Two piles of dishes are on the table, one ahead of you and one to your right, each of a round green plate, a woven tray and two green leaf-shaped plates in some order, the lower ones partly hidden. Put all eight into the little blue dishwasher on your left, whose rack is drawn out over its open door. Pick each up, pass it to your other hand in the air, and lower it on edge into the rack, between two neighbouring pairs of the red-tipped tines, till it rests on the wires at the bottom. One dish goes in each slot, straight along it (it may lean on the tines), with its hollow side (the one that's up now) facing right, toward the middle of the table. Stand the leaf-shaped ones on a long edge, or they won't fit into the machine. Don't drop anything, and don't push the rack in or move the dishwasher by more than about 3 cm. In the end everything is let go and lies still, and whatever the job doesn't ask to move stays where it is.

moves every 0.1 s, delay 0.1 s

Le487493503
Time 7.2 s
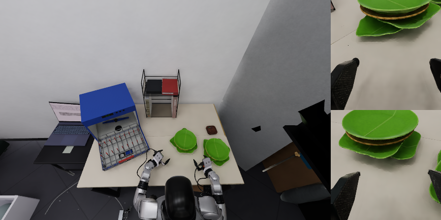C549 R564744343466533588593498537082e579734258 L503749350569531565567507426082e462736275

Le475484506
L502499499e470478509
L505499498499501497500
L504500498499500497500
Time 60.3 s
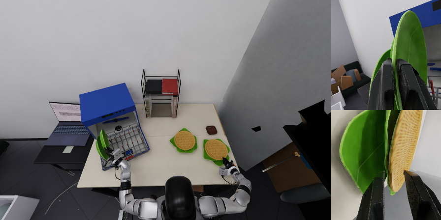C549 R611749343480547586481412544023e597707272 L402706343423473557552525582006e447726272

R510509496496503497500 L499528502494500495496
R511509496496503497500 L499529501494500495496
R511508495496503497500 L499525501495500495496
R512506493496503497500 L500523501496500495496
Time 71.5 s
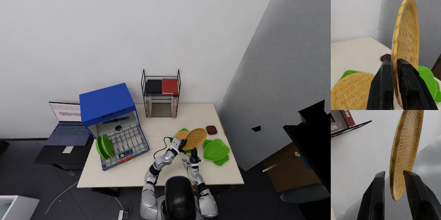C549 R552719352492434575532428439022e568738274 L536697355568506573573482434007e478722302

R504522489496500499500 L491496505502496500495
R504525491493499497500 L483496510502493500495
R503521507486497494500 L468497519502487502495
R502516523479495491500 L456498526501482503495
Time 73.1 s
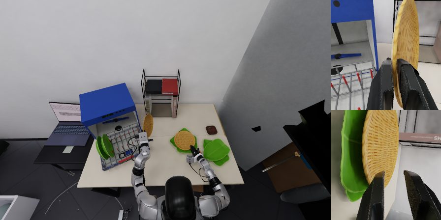C549 R551741362463538585485407535023e586725280 L459697371477512596597502523007e458718297

R509507488483500493500 L419488474504470507495
R509505488486500494500 L421489469504470508495
R508502491490501496500 L428489466505472509495
R507500494493501497500 L435486464506474510495
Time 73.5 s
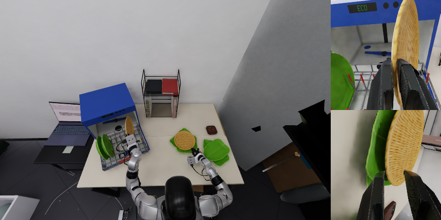C549 R553744357466558574473419552023e588721281 L433696362445509583583510554007e452718292

R505499498496502499500 L448485466506478510495
R505497501 L457483469506481509495
R505496503 L469483475505485508495
R505496502 L476484479504488507495
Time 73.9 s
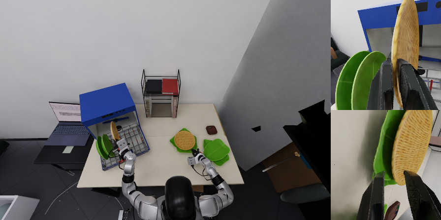C549 R553745356468563571471422556023e589720281 L416695352427501568567515572007e448719286

R505496502 L485486486503493505495
R505496503 L490488490503495504495
R506497503 L494489493503497503495
R506497503 L495490494503497503495
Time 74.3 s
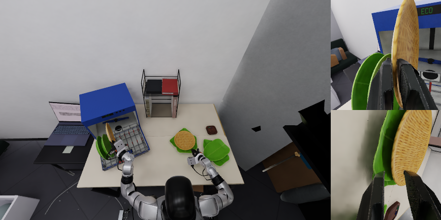C549 R553745356467563570471422556023e589720281 L413694349423498564562517576006e447719285

R506497503 L495490494503497503495
R506497503 L495490494503497503495
R506497503 L495491494502498503495
R505497502 L496491494502498503495
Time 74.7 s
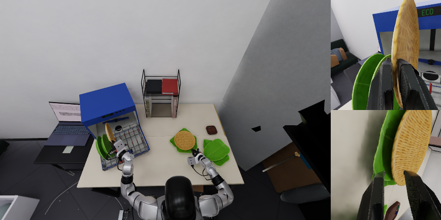C549 R553745356467563570471422556023e589720282 L413694349423498563562516577006e447719285

R504497502 L496491495502498503495
R503498501 L496491495502498502495
R502499501 L496491495502497502495
R502499501 L496491495502498502495
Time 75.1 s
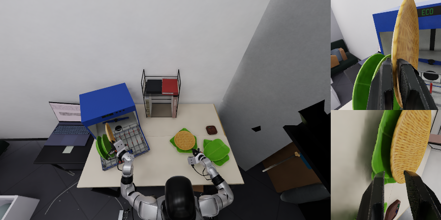C549 R554744356468563571472422556023e589720282 L413694348423498563562517577006e447719285

L496492495502498502495
L496493495502498502495
L496492495502498502495
L496492495502498502495
L496492495502498502495
L496492495502498502495
L496492496502498502495
